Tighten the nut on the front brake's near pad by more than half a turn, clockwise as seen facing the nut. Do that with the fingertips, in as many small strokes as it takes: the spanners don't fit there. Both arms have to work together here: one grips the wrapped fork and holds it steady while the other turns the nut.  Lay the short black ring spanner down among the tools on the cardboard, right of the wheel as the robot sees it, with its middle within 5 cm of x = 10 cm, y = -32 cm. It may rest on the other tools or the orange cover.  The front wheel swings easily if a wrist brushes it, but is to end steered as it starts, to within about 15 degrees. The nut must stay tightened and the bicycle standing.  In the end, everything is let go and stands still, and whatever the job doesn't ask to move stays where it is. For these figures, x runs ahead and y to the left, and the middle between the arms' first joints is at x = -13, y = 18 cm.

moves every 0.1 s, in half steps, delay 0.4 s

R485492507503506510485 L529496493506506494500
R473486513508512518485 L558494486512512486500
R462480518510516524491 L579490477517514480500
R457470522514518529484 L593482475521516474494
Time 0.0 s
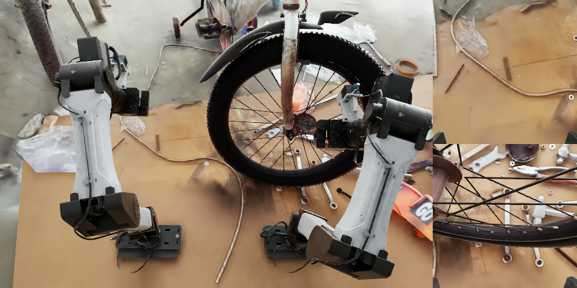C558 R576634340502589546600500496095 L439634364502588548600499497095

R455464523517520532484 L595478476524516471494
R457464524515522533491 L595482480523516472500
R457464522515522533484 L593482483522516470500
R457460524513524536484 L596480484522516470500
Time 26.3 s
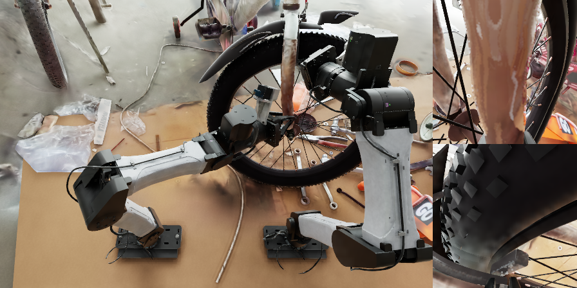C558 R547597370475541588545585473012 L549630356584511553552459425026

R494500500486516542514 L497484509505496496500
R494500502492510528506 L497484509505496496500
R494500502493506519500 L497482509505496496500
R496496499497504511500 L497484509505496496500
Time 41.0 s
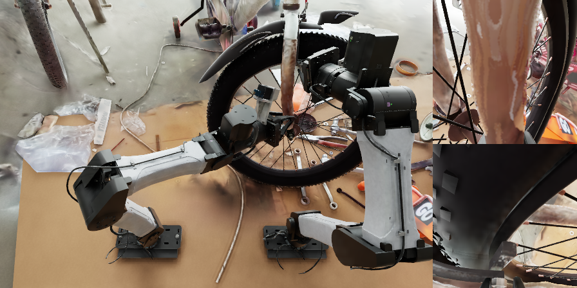C558 R547598369474543586531588465018 L549630356584511553552459425026

R497502505516476453500 L497484509507496496500
R497502503514478458500 L497484509507496496500
R496502501510484472500 L497484509507496496500
R496502499504490486482 L497484509505496496500
R494504500501494496482 L497484509505496496500
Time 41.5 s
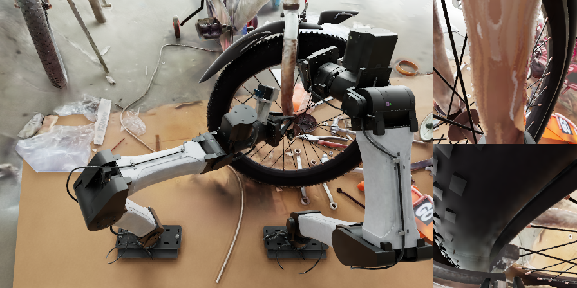C558 R547598370475543587537587468018 L549630356584511553552459425026

R496506499487514538490 L497484509507496496500
R496506499476534577490 L497484509507496496500
R496506499464550612490 L497484509507496496500
R496504499458560633490 L497484509507496496500
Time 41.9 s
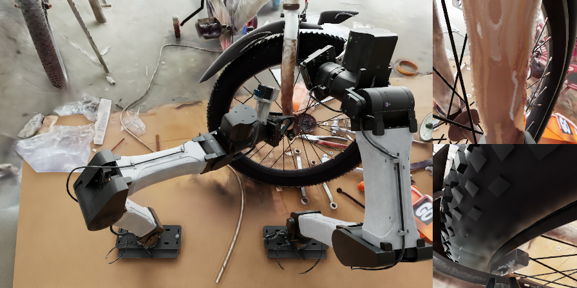C558 R547597370475542587550583475011 L549630356584511553552459425026

R496504499468546605490 L497484509505496496500
R494502500479530572490 L497484509505496496500
R494500502486516542514 L497484509507496496500
R494500502492508528507 L497484509507496496500
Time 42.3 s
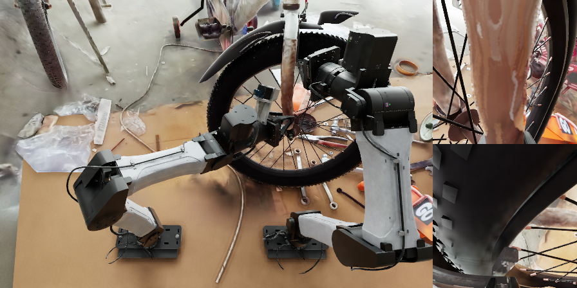C558 R547597370476542587520590462011 L549630356584511553552459425026

R494500502495504518505 L497484509505496496500
R497496497498504513500 L497484509507496496500
R497496497498502507500 L497484509507496496500
R497496497 L497484509505496496500
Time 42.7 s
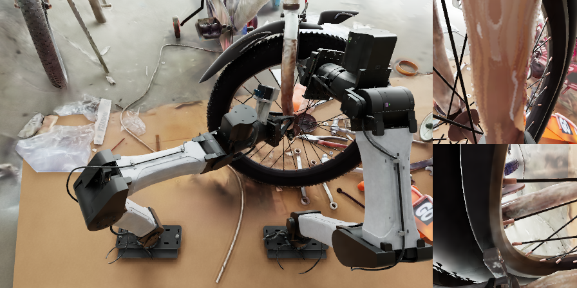C558 R547598370476543587485587453016 L549630356584511553552459425026

R497496497 L497484509505496496500
R499494492503492491500 L497484509505496496500
R500492487507488481500 L497484509507496496500
R501490483509486476500 L497484509507496496500
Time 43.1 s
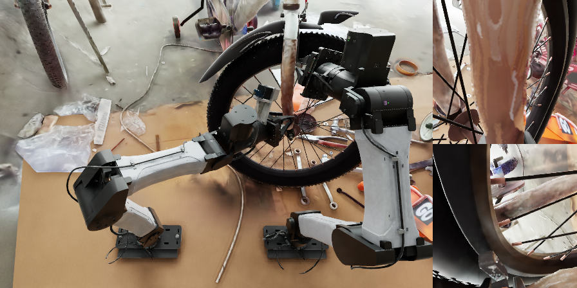C558 R547598371475543587477585452018 L549630356584511553552459425026

R501490483511482467500 L497484509505496496500
R501492485513480460500 L497484509505496496500
R503494489511484467500 L497484509507496496500
R505496490507490477500 L497484509507496496500
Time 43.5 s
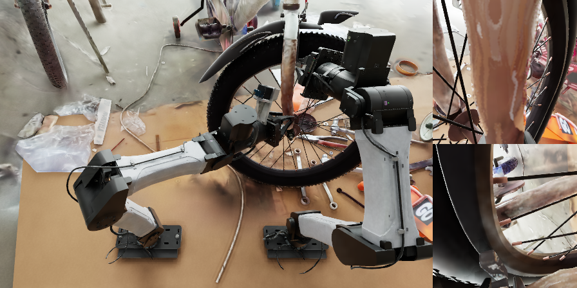C558 R547598371475543587481586452018 L549630356584511553552459425026

R506498492504496486500 L497484509507496496500
R506498492503498489500 L497484509507496496500
R506498492501498491500 L497482509507496496500
R508498493501500491500 L497484509505496496500
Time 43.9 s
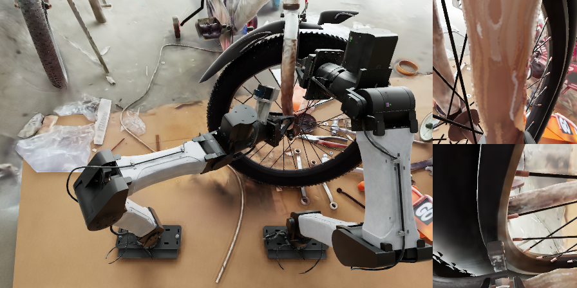C558 R546597370473542587497590456018 L549630356584511553552459425026

R506498494 L497484509505496496500
R505496494 L497484509507496496500
R505498496 L497484509505496496500
R504498501 L497484509505496496500
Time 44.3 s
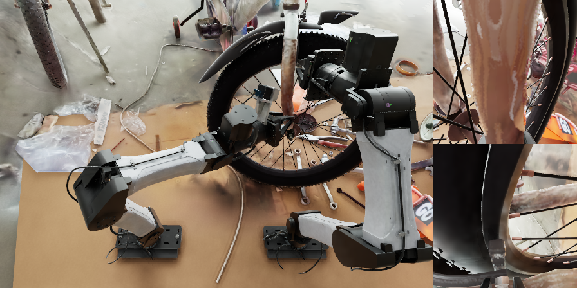C558 R546597369473542586500590456018 L549630356584511553552459425026

L497484509507496496500
L497484509507496496500
L497484509507496496500
L497484509505496496500
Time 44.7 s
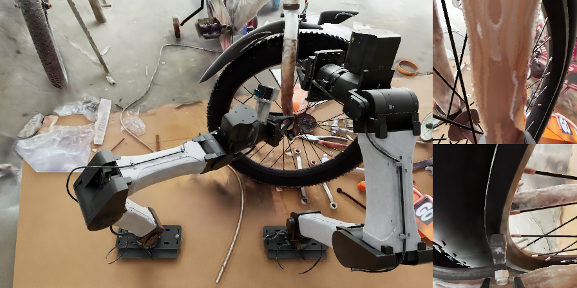C558 R546597368473542586502590457018 L549630356584511553552459425026

L497484509505496496500
L497484509507496496500
L497484509505496496500
L497482509507496496500
L497484509507496496500
L497484509507496496500
L497484509507496496500
L497484509505496496500
R499502503498502507500 L497484509507496496500
R498504507496506514500 L497484509507496496500
R497506509496506514500 L497484509507496496500
R496506514497504509500 L497484509505496496500
R495506512 L497484509505496496500
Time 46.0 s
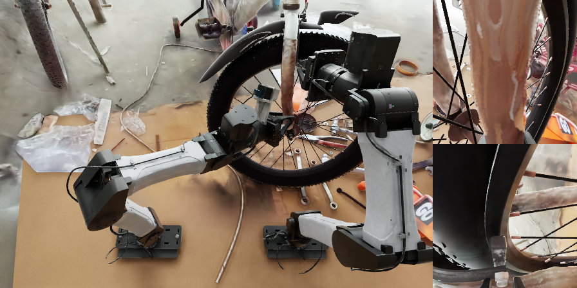C558 R547597368474543587502590456018 L549630356584511553552459425026

R497504509 L497482509507496496500
R498500507 L497482509507496496500
R497500505 L497484509507496496500
R497500505 L497484509505496496500
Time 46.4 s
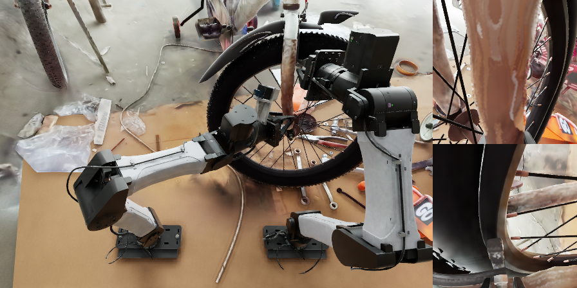C558 R547597369474543586497589454018 L549630356584511553552459425026

R497500505503500503483 L497484509507496496500
R497502505501500504482 L497484509507496496500
R497502505495510525491 L497484509507496496500
R497502503487520544490 L497484509507496496500
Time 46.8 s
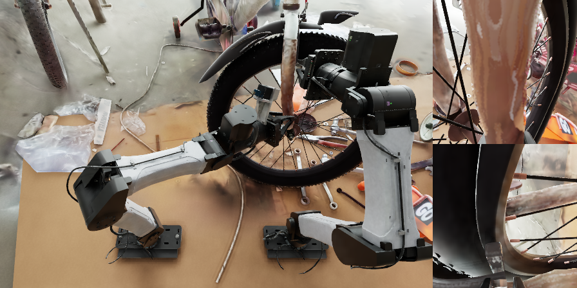C558 R547597370474543586496589454018 L549630356584511553552459425026

R497502503482528562490 L497484509507496496500
R497502503479534572490 L497484509507496496500
R497502505482526556490 L497484509505496496500
R497502505489518539490 L497484509507496496500
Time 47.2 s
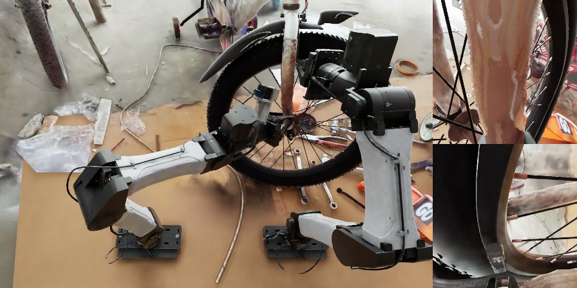C558 R547597370474542587489588454011 L549630356584511553552459425026

R497502503493510525514 L497484509507496496500
R497502503495506518507 L497484509505496496500
R495502504496504514505 L497484509505496496500
R494508500494500508500 L497484509507496496500
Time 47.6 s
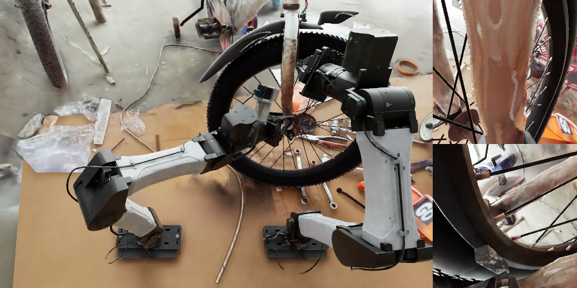C558 R547597370474542587465580451011 L549630356584511553552459425026

R494504500497500505500 L497484509507496496500
R492504501 L497484509507496496500
R494504500 L497484509507496496500
R496502495500494494500 L497484509505496496500
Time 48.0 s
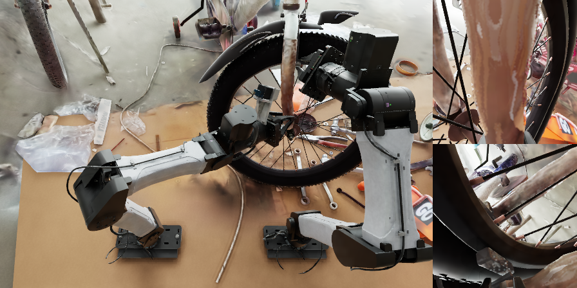C558 R547597370475541588457576452018 L549630356584511553552459425026

R499500490503490482500 L497484509505496496500
R500498487505488477500 L497484509507496496500
R500498487514474445500 L497482509507496496500
R500498487522460417500 L497484509507496496500
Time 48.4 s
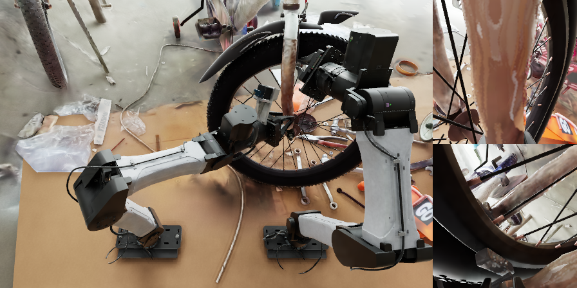C558 R547597370475542587456575452018 L549630356584511553552459425026

R500498487530450396500 L497484509505496496500
R503498489534446384500 L497482509507496496500
R505498490526460410500 L497482509507496496500
R507498489517476440500 L497484509507496496500
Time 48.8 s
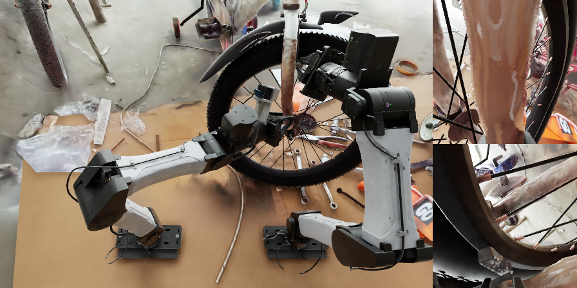C558 R547597370474542587469582452018 L549630356584511553552459425026

R507498489508488466500 L497484509507496496500
R507498489504494480500 L497484509505496496500
R506498487501496485500 L497484509507496496500
R505498488501498489500 L497484509507496496500
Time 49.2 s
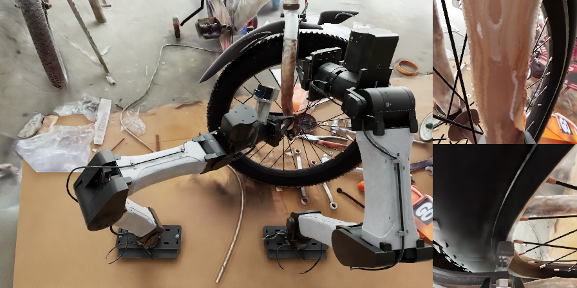C558 R547597370473542587520591463018 L549630356584511553552459425026

R505498488501498491500 L497484509507496496500
R504496492 L497484509505496496500
R505494494 L497484509507496496500
R503494495 L497484509507496496500
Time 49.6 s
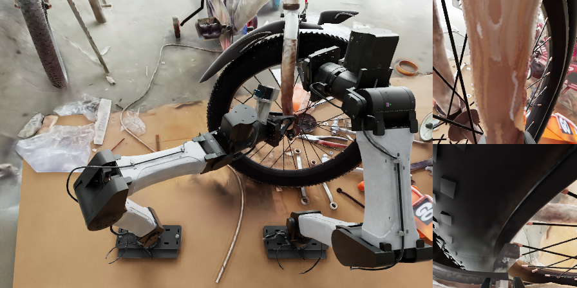C558 R547597370473542587527590465018 L549630356584511553552459425026

R503494495 L497484509507496496500
R503494497 L497484509507496496500
R502494499 L497484509505496496500
R501496502 L497484509507496496500
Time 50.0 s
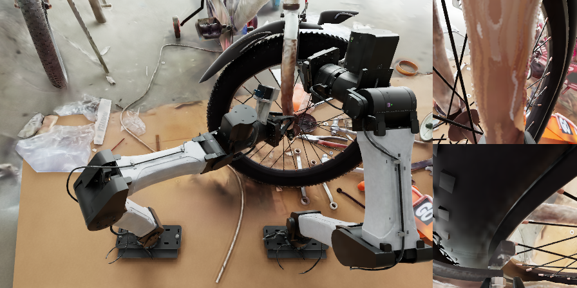C558 R547598369473543586531588465018 L549630356584511553552459425026

R501498504 L497484509507496496500
R501498504 L497484509507496496500
R499498504 L497482509507496496500
R499498504 L497482509507496496500
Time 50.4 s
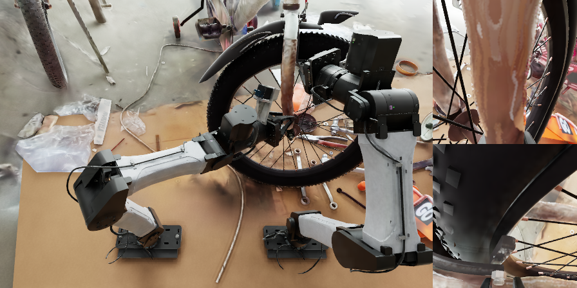C558 R547597368473543586531589466018 L549630356584511553552459425026

R499498504 L497484509507496496500
R501498504 L497484509507496496500
R501498504 L497484509507496496500
L497482509507496496500
L497484509505496496500
L497484509507496496500
L497484509507496496500
L497484509507496496500
L497484509505496496500
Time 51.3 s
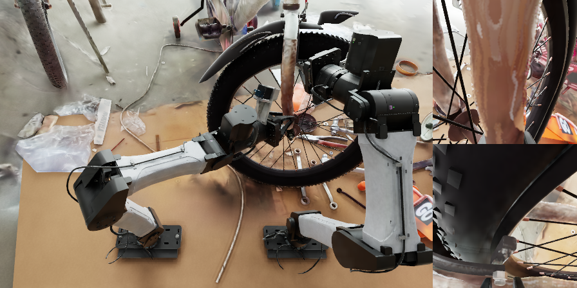C558 R547597368473542587530589466018 L549630356584511553552459425026

R507488475 L494484508507496496532
R514478451 L492484507507496496532
R530478430497506499500 L492492496501500497519
R541488418492510496500 L501520477493510504500
R555520424485520492505 L494532460490516507500
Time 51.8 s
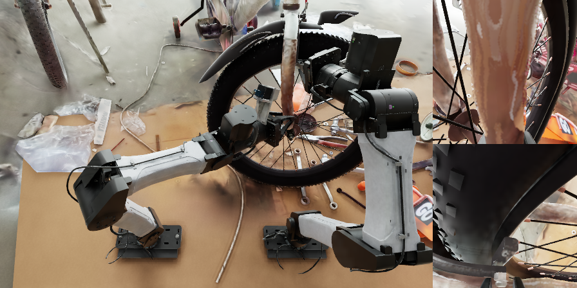C558 R547597368473542587530589466018 L549629357583509555553460425038

R565546440478526490505 L484532449490518507500
R554558460476524491500 L482534445488518508500
R558568465472528490500 L472542438487518511500
R563576467469530489500 L469554434485518513500
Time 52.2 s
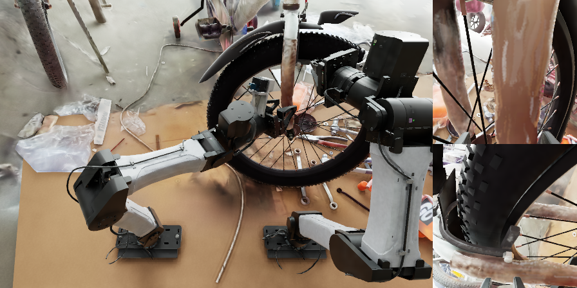C558 R554590359480539590527590467019 L546624362579502562558462428056

R560570470472530490500 L472566438483520518500
R562570465472530490500 L471568436483520518500
R566570462472532490500 L469570434483520518500
R561566466474528491500 L476578436481522521500
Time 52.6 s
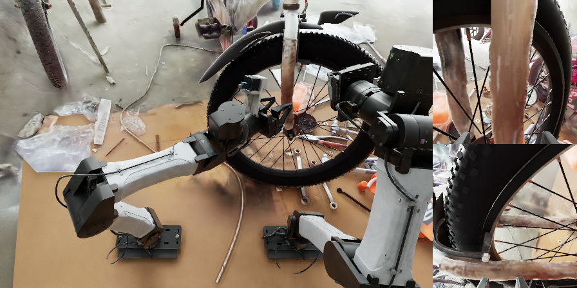C558 R562595353493546589524587457022 L540619358578497562557462427056

R558570465470528493505 L473574435481520521500
R559572462468530493505 L473574435481520521500
R554566464471526495500 L478580438481520521500
R555570462469528495500 L492582450481520521500
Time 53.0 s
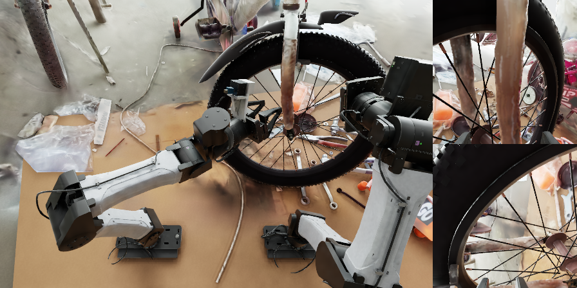C558 R571602350508553584519582446022 L533617354578496563557462427056

R559574460468528498500 L511584461479522521500
R549568463468524500500 L521588466480522523500
R551572463467526502500 L521588466479522521500
R551576463465526503500 L521584466481522521500
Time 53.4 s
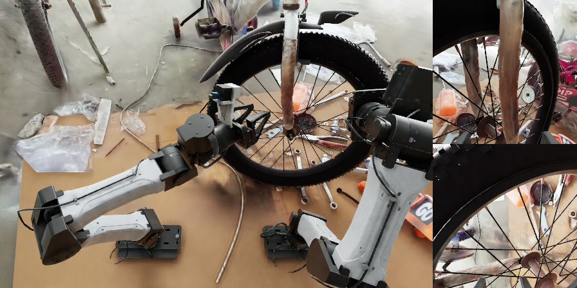C558 R580609347521561576511576436026 L526615349577495563557462427056

R550576465466524505500 L521582466481522519500
R552580465464524507500 L519572467483520518500
R552580465465524509500 L516546470487518511500
R547578462468522510500 L510522478491514505500
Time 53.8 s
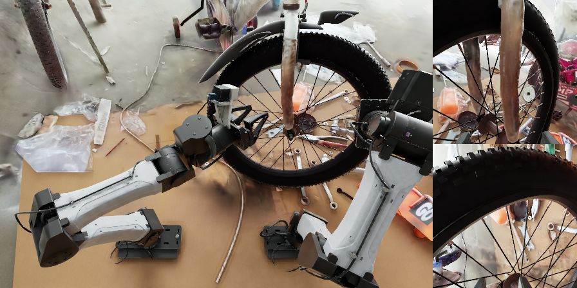C558 R589618343533570564499568427026 L525617349577497563558462428056

R545580463468520512500 L506508486494510502500
R545582463469520514500 L504502492
R545580465471520515500
R545580465474520517500 L498496501
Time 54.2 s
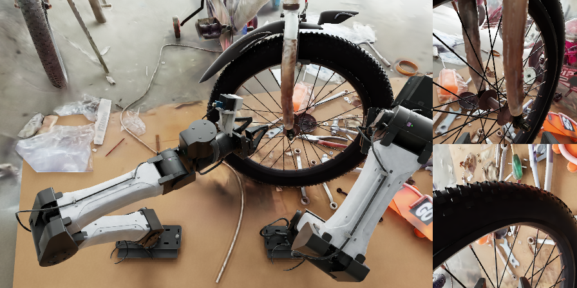C558 R598628340537579549484557419026 L527626346581507558556461427056

R543582463474520517500 L499494503
R541586464475518521500 L497494503
R538588463476518522500 L499496504
R536588461478516524500 L499496503
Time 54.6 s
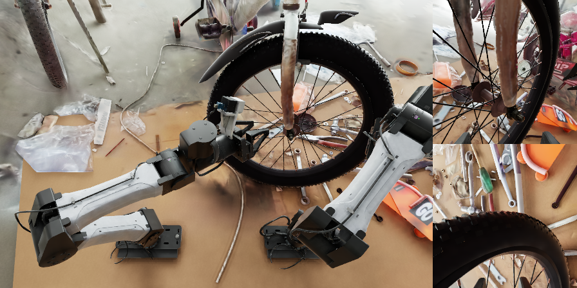C558 R606638336535586536471546416026 L528627344583509555554460426056

R530590461481516525500 L499496503
R516568470485510519500 L499496503
R510568472488510523500 L499496503
R509574468489510525500 L499496503
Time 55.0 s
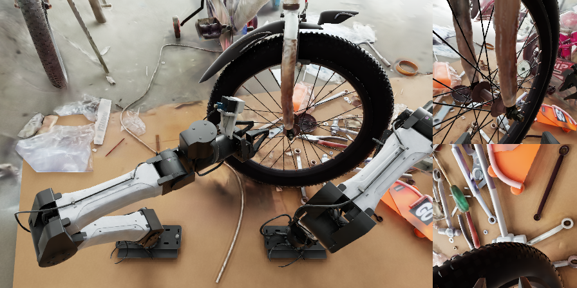C558 R615651332529593521455533417026 L528627344583509555554460425056

R511586461488514529500 L499496503
R502576468490510526500 L501496502
R496566474493506523500 L500496500
R490554476494504521500 L500496500
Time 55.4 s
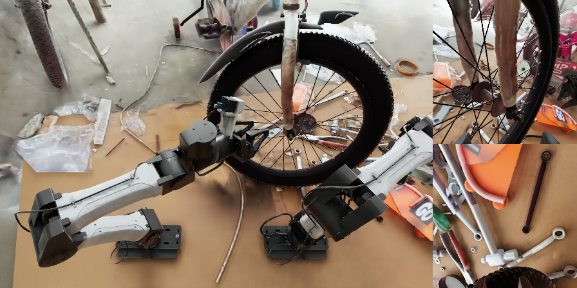C558 R620660329524596515447526419026 L528627344583509555554460425056

R488554475495506523500 L500496500
R486550475495504523500 L500496500
R483544478494504521500 L501496502
R479538479495502518500 L501496502
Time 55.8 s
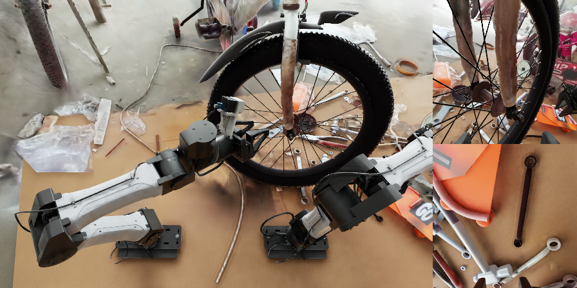C558 R624670325515598511439518423026 L528627344583509555554460425056

R477536480495502518500 L501496502
R475534481495502518500
R475534481493502519500
R476534483493500519500
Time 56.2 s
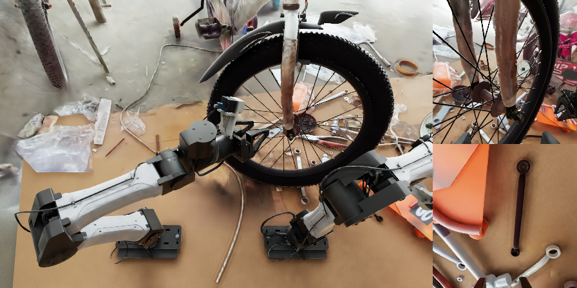C558 R626675323511599510435515425026 L528627344583509555554460425056

R474530483493500519500
R472524484495500516500
R470518484495498516500
R468516485495498516500
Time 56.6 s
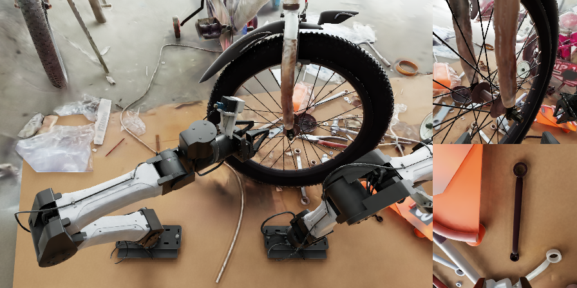C558 R627678322509599510433513427026 L528626344583508555553460425056

R468516485494498514500
R468516485494498514500
R472514486496498514500
R480508490497500509500
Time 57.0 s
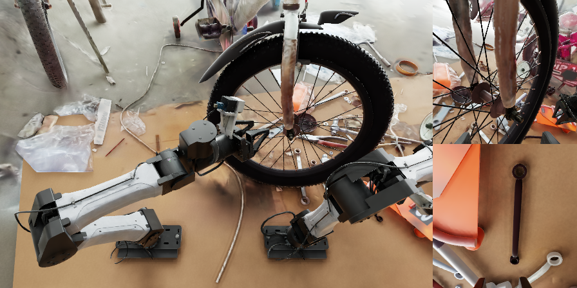C558 R627679322508599510433513427026 L528626344583508555553460425056

R486504494498500507500
R491502497
R496502499
R498500501
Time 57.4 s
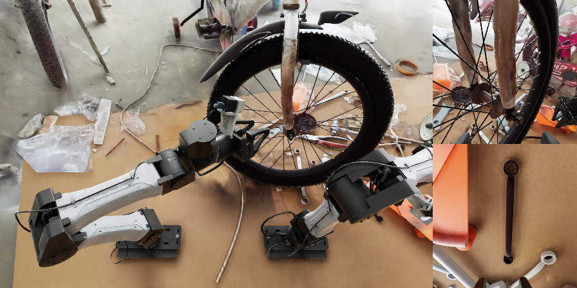C558 R625681320504599509433510427026 L528626344583508555553460425056

hold
hold
R503530503
R506560505
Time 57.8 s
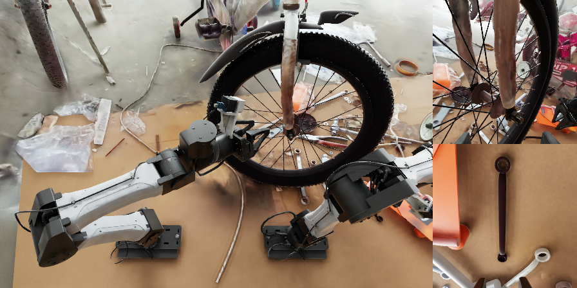C558 R624681320502600508433507426026 L528626344583508555553460425057

R508572506499502498500
R518572509500502494500
R528560514503504489500
R530546514505504488500
R528540514503504489500
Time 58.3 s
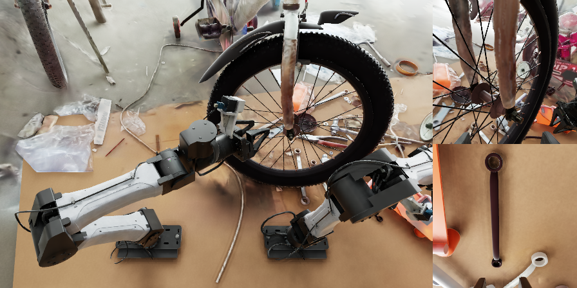C558 R621689319497600506433503426026 L528626344583508555553460425057

R526532515503502489500
R523530512503502491500
R518520511501502491500
R518516511501502491500
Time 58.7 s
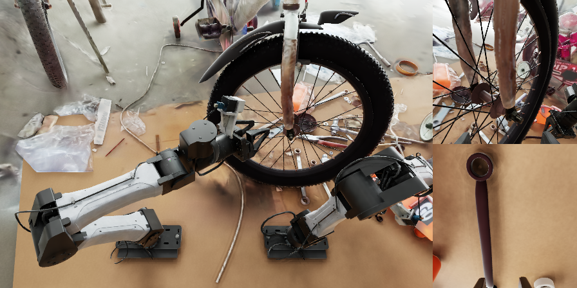C558 R622698319498600507432503427026 L528626344583508555553460425057

R516514510501502491500
R513516508502502493500
R511518507
R513518508
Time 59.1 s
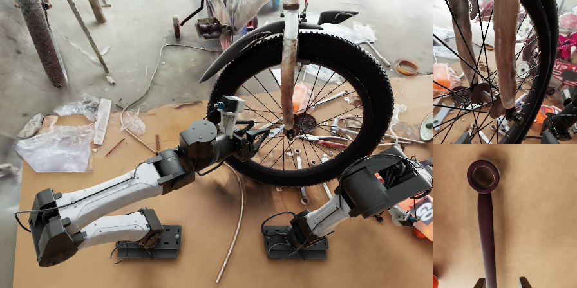C558 R623702320499600507432505427026 L528626344583508555553460425057

R513516508
R511512507
R509506508
R511500507
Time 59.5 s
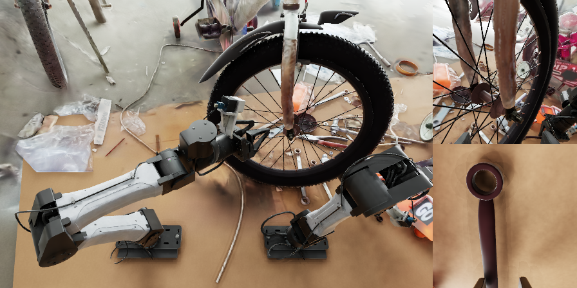C558 R624705320500600508432506427026 L528626344583508555553460425057

R509500508
R509500508
R508500506
R506500505
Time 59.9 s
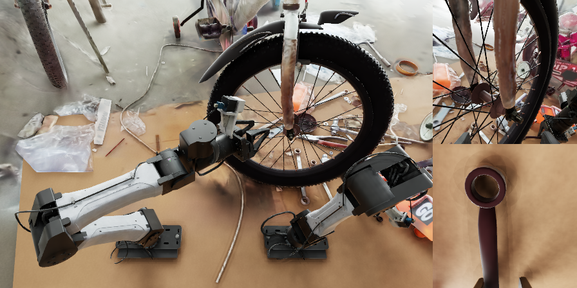C558 R624707320500600508432506427026 L528626344583508555553460425057

R505500503
hold
hold
hold
